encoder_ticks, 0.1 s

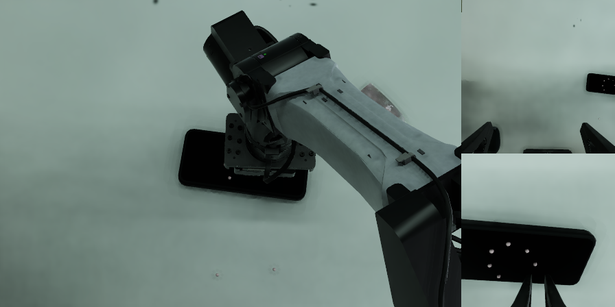R joints 32 112 78 -57 0 32, 297 -41 40, -2 0 -100, 0 -100 0, 15. L joints 14 77 97 -85 6 12, 270 278 308, 45 0 -89, 1 -100 0, 95. Camera 49 -6 790, 33 1 -94, 4 -100 0
2416,3324,2936,1398,2046,2414,15,2209,2920,3153,1085,2119,2179,95

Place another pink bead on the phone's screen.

2478,3175,2784,1409,2046,2477,15,2209,2920,3153,1085,2119,2179,95
